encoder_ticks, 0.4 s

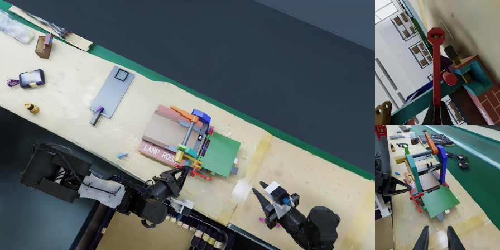R joints 27 49 33 -15 -34 -18, 208 -169 206, 37 83 -41, 91 -41 0, 25. L joints -85 105 35 37 -61 89, 178 41 80, 91 -33 -26, -5 52 -85, 8. Camera 64 -26 1053, 24 12 -96, 45 -89 0
2359,2604,2428,1883,1657,1838,25,1075,3237,2441,2474,1350,3055,8

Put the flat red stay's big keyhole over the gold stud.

2359,2604,2428,1882,1657,1838,26,1072,3247,2440,2487,1370,3069,0
